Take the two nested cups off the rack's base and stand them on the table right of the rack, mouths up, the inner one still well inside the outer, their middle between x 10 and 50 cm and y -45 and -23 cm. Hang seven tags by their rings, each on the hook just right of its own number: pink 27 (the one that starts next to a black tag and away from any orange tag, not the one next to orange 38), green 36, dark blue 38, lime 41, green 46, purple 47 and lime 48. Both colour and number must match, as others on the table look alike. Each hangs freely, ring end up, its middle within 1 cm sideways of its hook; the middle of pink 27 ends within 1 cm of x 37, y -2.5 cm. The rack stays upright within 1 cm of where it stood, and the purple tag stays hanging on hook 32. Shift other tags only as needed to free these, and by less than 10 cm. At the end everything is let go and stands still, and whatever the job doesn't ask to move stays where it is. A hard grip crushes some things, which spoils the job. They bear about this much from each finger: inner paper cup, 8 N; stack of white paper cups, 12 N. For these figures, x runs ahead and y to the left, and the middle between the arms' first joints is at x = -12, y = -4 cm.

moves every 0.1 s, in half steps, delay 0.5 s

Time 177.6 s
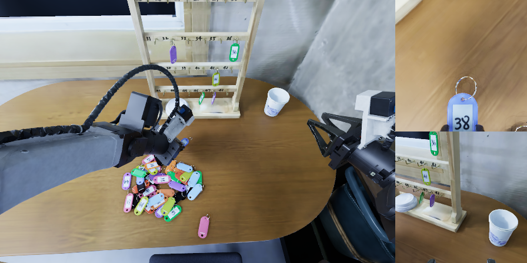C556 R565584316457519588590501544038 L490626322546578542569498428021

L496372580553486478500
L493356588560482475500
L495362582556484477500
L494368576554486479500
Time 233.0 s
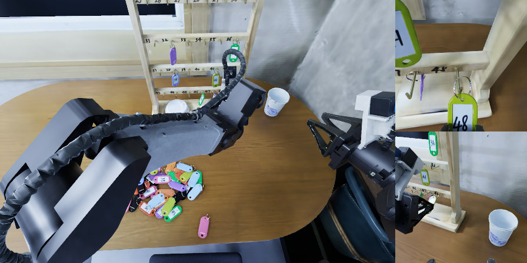C556 R565584316457519588590501544039 L525610350512552585599490493021

L499514502
L497520500501498498500
L497528498
L495530496
L495526496
L497522498
L497520498
L497520498
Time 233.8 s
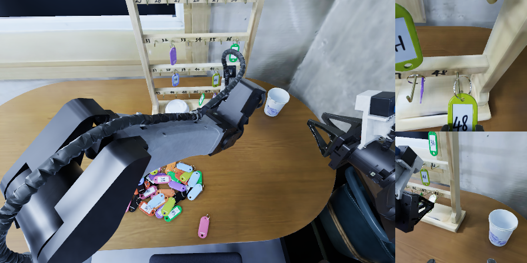C556 R565584316457519588590501544039 L525610350512551585599489493021

L497518498
L498510499
hold
hold
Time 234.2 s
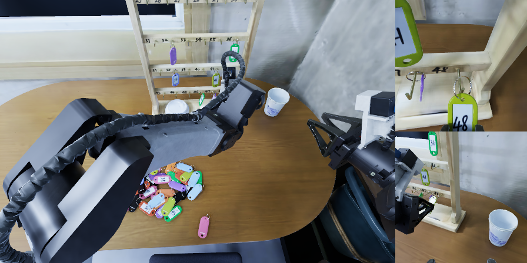C556 R565584316457519588590501544039 L525611350512551585599489493021

hold
hold
hold
L501500496499500502519
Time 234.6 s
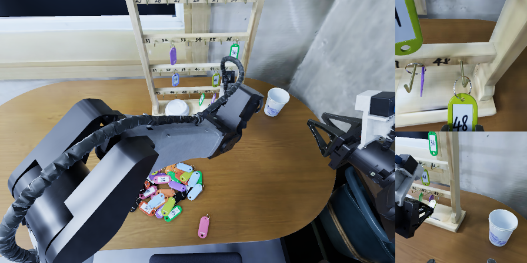C556 R565584316457519588590501544039 L525613350511552585599489494021

L502500494500500500519
L501498476500498500512
L500496457501496498500
L490496434497500500500
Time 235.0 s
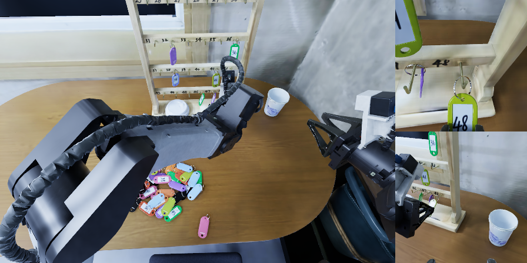C556 R565584316457519588590501544039 L525613350511551585599489494021

L485484421494504501500
L482466415494508498500
L490456444496506495500
L478468447492504497500
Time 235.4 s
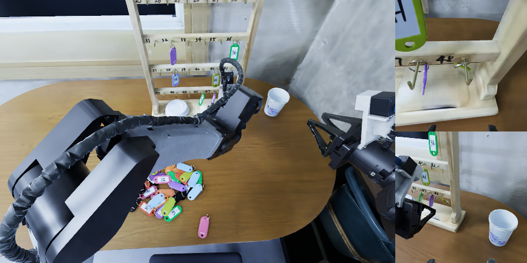C556 R565584316457519588590501544039 L522617348508553584599491496039

L464484445488504499500
L445496430482504504500
L457490441486506502500
L461484442487506500500
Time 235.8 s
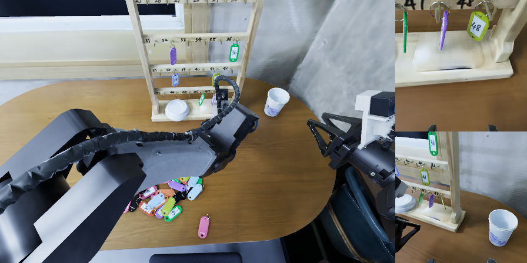C556 R565584316457519588590501544039 L519619338508557582600493495039

L454488439486506499500
L444492434483506502500
L443494436482504501495
L449498438480506503495
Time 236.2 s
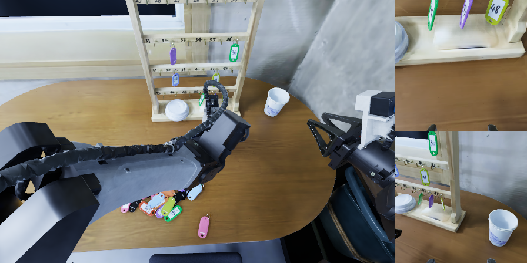C556 R565584316457519588590501544039 L512619330507561579600494496039

L446504433479506504494
L441508426476506504500
L437508421475506506500
L457504441482506504500
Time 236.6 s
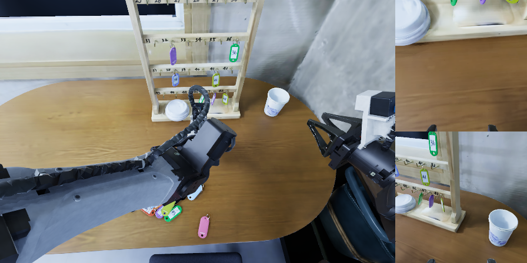C556 R565584316457519588590501544039 L502618320507567574600495495037

L455508440481506505500
L450510434478508506500
L444510429478508506500
L439508425478508506500
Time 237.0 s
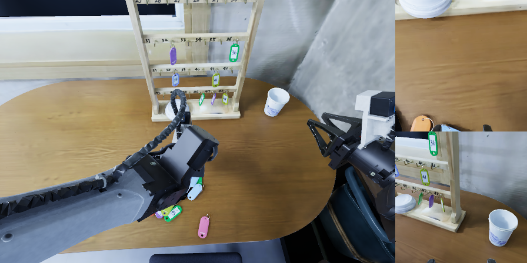C556 R565584316457519588590501544039 L494619312506572569600497495032

L439510422477510507500
L441514422475510509500
L441514419474510508500
L438516417473512509500
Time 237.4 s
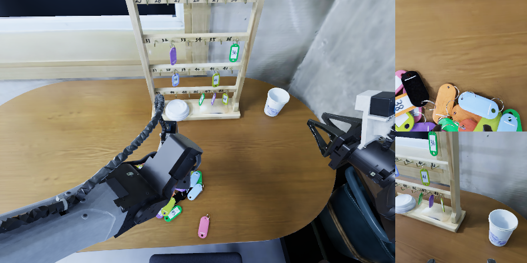C556 R565584316457519588590501544039 L486620304505577563600498495032

L440516418474512508500
L441516416473514509500
L448516420474514508500
L453518423474514508500
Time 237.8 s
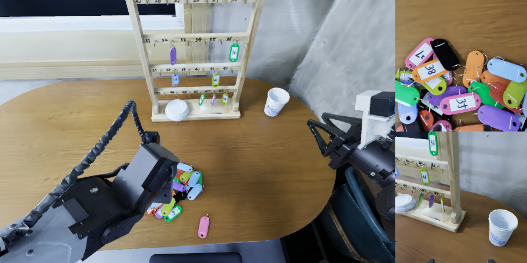C556 R565584316457519588590501544039 L476621294504583556600499494032

L463516431477514507500
L467512442481512505500
L471508452486508502500
L474504462490506500500
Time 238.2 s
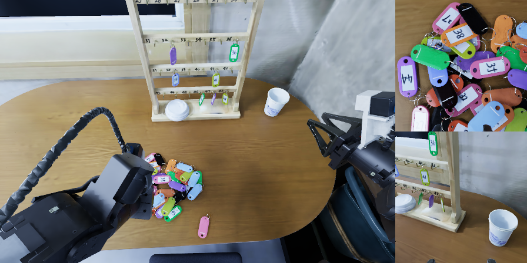C556 R565584316457519588590501544039 L467621286503586550600500493032

L481504465490506500500
L486504469492506501500
L488504470493506500500
L486502472493504500500
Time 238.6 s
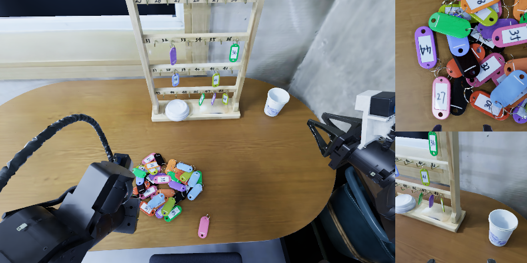C556 R565584316457519588590501544039 L460623279502590544600502492032

L485500473494504498500
L493502477493506500500
L499504479493506500500
L503506480493508500500
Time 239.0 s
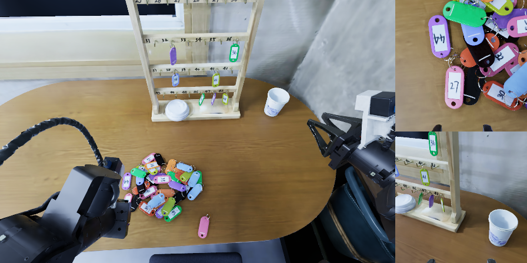C556 R565584316457519588590501544039 L457622277502590543600502493032

L505504481493508500500
L503504482494508498500
L503504482494506498500
L503502487496506499500
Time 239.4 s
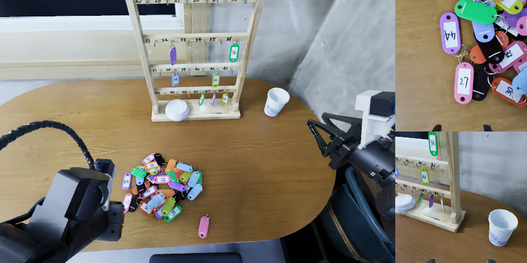C556 R565584316457519588590501544039 L455622276501589545600501495032

L502502491
L502500494
hold
hold
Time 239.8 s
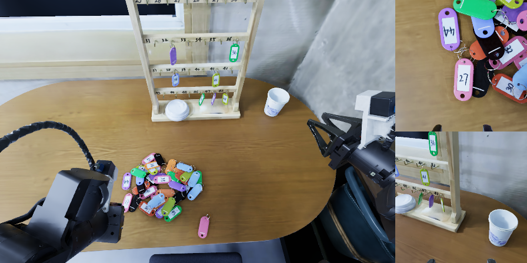C556 R565584316457519588590501544039 L455622275502590543600501493032

hold
hold
hold
hold
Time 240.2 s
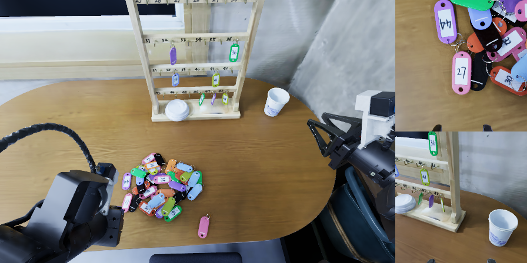C556 R565584316457519588590501544039 L455622274503591541600501492032

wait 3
L518500526509510489500
L535502547516522479500
L527524554513520477500
L513540548505514481500
L504544541502510484500
L505536536504508485500
L507518530509508489500
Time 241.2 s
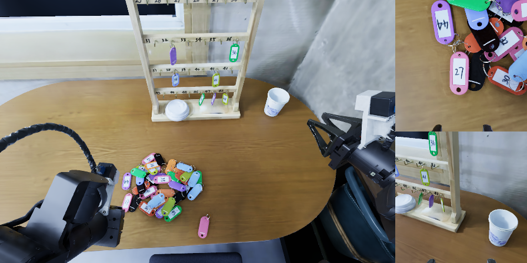C556 R565584316457519588590501544039 L456622276507590543599497489032

L504514518508506493500
L500510510505502496500
L496516502500498500500
L494516498497496500500
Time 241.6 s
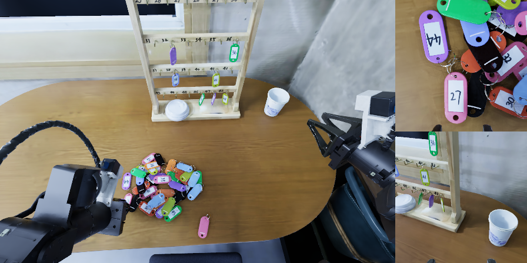C556 R565584316457519588590501544039 L456629279513591540599491488032

L495520496
L495520496497498500500
L496522495
L496516499
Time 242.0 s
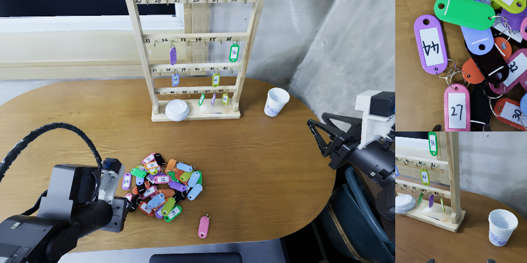C556 R565584316457519588590501544039 L456632281516590541598488486032

L497512500
L496508502
L497508500
L496508499
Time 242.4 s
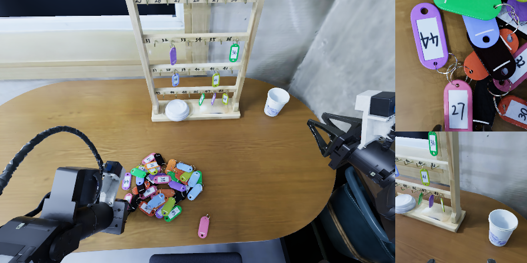C556 R565584316457519588590501544039 L456635280516591539598488486032

L496508499
L497508498
L498506496
L496506495
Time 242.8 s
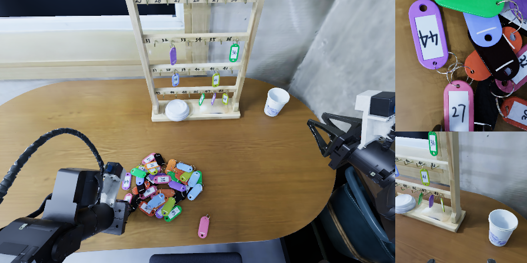C556 R565584316457519588590501544039 L456635280516590540598488486032

L498504493
L498506493
L500506493
L499506492
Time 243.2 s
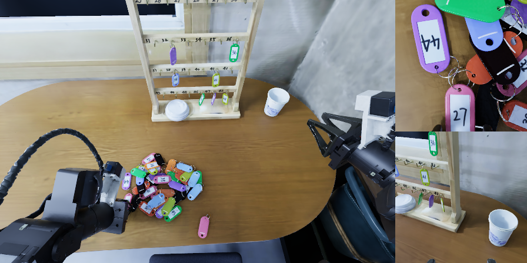C556 R565584316457519588590501544039 L456635281516590541598488487032

L499504494
L500504493494500501495
L499504494494500501495
L500504493494500501492
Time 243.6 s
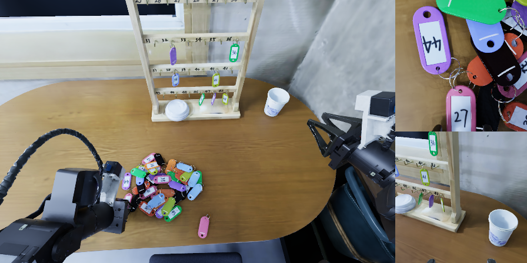C556 R565584316457519588590501544039 L456635281516589542598488487032

L502502494496500499492
L503502492494502498492
L505502494495502496492
L505502494495502496495
L505502494497502498495
L505502494497502498506
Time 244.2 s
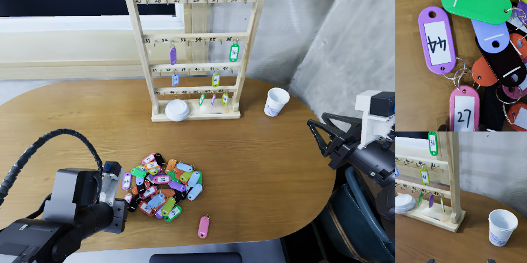C556 R565584316457519588590501544039 L455636281514590542599490488021

L505502494
L505502494
L505500496
L505500496
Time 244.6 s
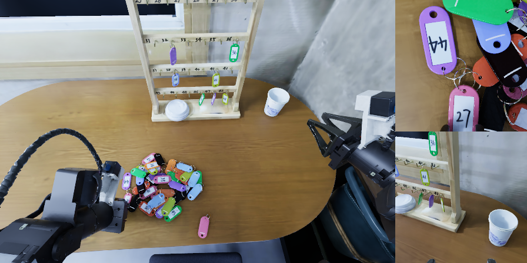C556 R565584316457519588590501544039 L455636281515590542599490488021

L505500496
L505502496
L505500496
L505500496
L505500496
L505500496
L504500495
L504500495
L503500487496502499500
L499498479494502501500
L499498479
L494500475494500501500
L490500477
L487498480
L487492487
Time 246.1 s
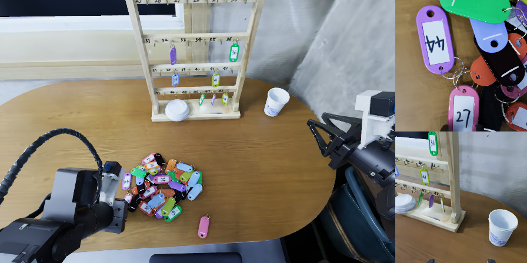C556 R565584316457519588590501544039 L455636281516590541598488487021

L486484495505498506500
L486484502508498506500
L487484510510498507500
L487486517511498506500
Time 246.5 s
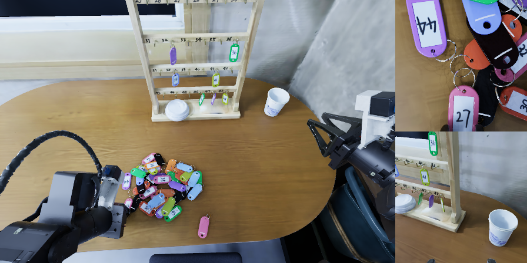C556 R565584316457519588590501544039 L456635277518591538598486487021

L489484524514498505500
L489484524514498505500
L489484524512498507500
L489484524512498507500
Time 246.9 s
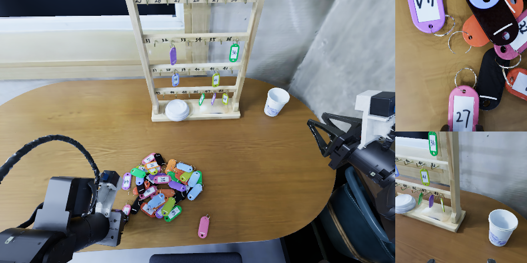C556 R565584316457519588590501544039 L455635273518592534598485487021

L492486524512498504500
L493486522512498504500
L497486520510498503500
L501488516507500500500
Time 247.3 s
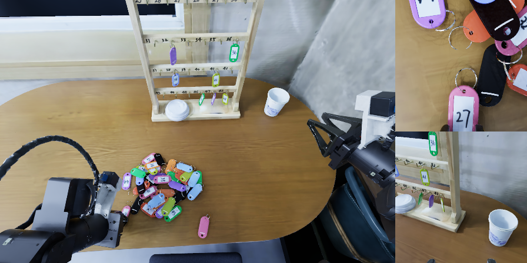C556 R565584316457519588590501544039 L455635273519592534598485487021

L503490512
L504494508
L502496504
L503500500
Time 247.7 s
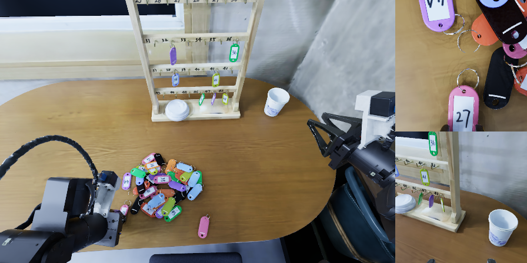C556 R565584316457519588590501544039 L454635274515592536599488488021

hold
hold
L502478494497498500500
L500454490496498499500
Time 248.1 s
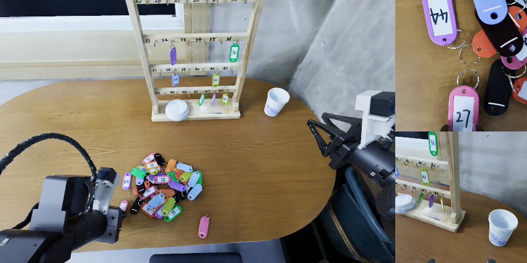C556 R565584316457519588590501544039 L454634276515591539599489488021

L514426521505496496500
L526414548516494495500
L541412562519496495500
L543416569520496493500
L543412579523496493500
L544408584526496492500
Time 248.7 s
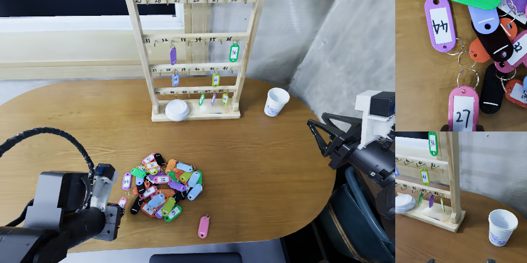C556 R565584316457519588590501544039 L454628278515590541599489488021

L547404587528496494500
L547402587530498493500
L547400587530498493500
L546400588532498492500
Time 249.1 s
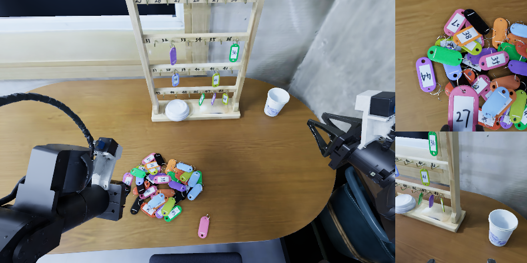C556 R565584316457519588590501544039 L462611289520583552598487483021

L547400589530498493500
L548402588532498492500
L550400589532498492500
L550398589532498492500
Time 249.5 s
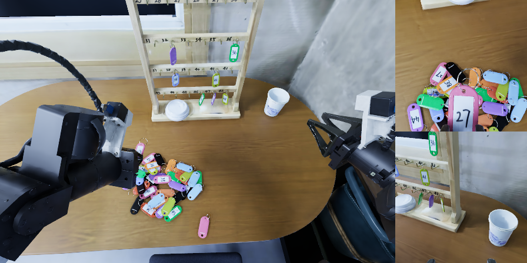C556 R565584316457519588590501544039 L470596302524574562597486479021

L550396589532498492500
L551396588532500492500
L550398586532500492500
L551398585532500492500
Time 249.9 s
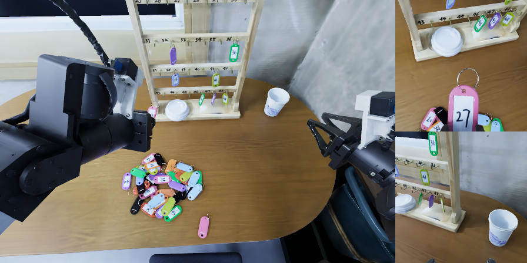C556 R565584316457519588590501544039 L478580316527563572596486476021

L551402585530500493500
L552406583528502494500
L536438558520502497500
L520470530513500500500
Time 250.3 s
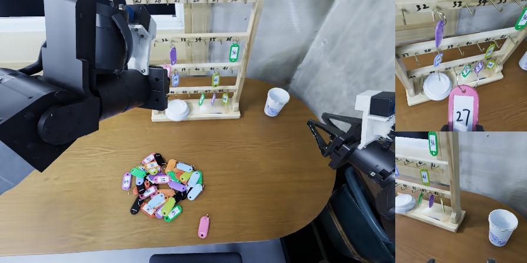C556 R565584316457519588590501544039 L486564329530551581595486473021

L508494509
L506500505
L505500506
L505500506
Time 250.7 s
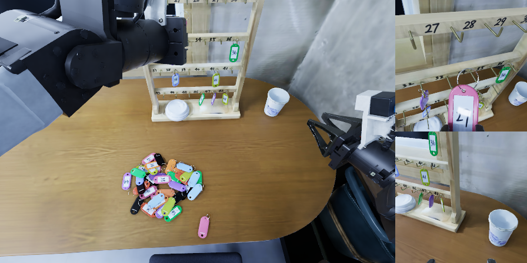C556 R565584316457519588590501544039 L493551341533540586595486471021

L505502506
L504506505
L502508504
L500510503
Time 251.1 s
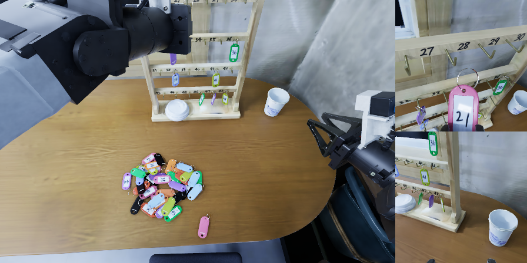C556 R565584316457519588590501544039 L494549343533537587594486470021

L502510501
L500508500
L501508498
L501506498
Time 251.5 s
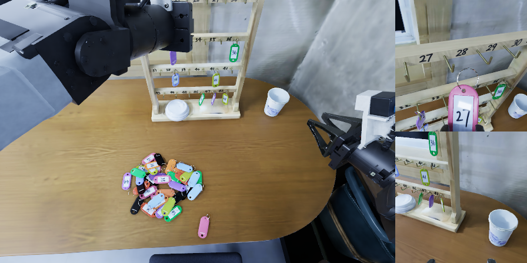C556 R565584316457519588590501544039 L495547343533535588595487470021

L501504498
hold
hold
hold
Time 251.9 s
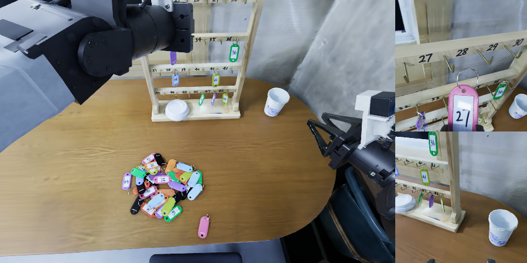C556 R565584316457519588590501544039 L495548343532535588595487470021

L494494508
L489488517
L487486523
L489482521
L484480518
L485482516
L489482514
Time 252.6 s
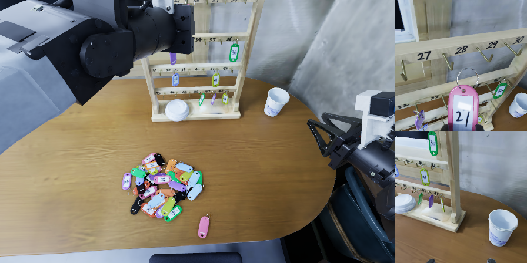C556 R565584316457519588590501544039 L496549344532536587595488470021

L491484511
L494484505
L493484502
L492484501
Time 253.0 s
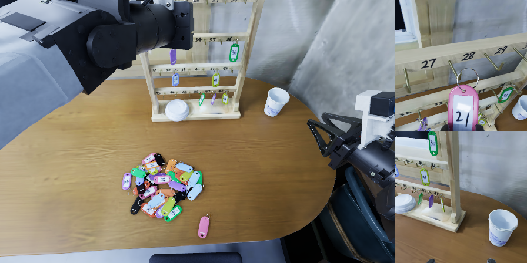C556 R565584316457519588590501544039 L494549347532536588595488471021

L492484501
L492484501
L493484500
L496492499
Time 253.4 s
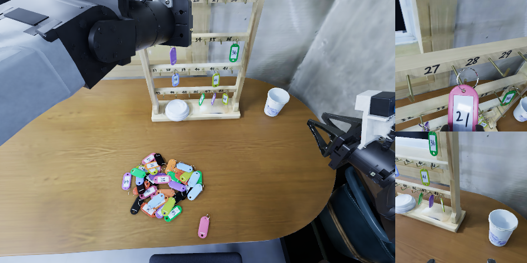C556 R565584316457519588590501544039 L494549348532537587595488470021

hold
hold
hold
hold
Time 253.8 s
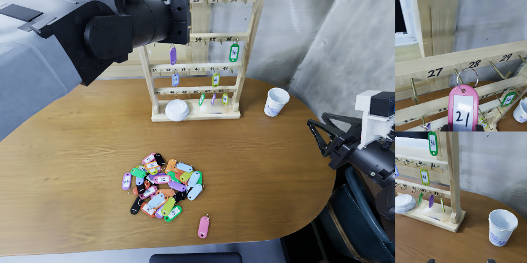C556 R565584316457519588590501544039 L493547349532536588595488470021

hold
L500500500
L502502501501500498500
L503508500
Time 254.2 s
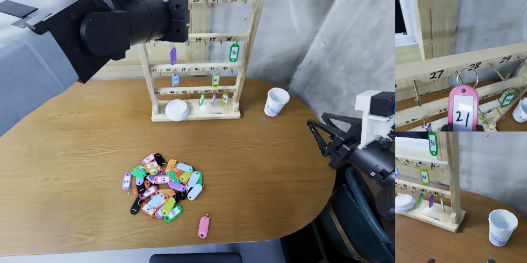C556 R565584316457519588590501544039 L493547349533536587594487470021

L503512500
L503518500
L501522498
L502516497
L502504497
L501492496
L501488496
L501490496
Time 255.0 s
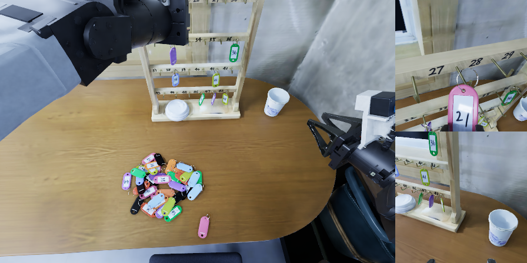C556 R565584316457519588590501544039 L493550349533538587595488470021

L501492496
L499492494
L499490494
L501488496
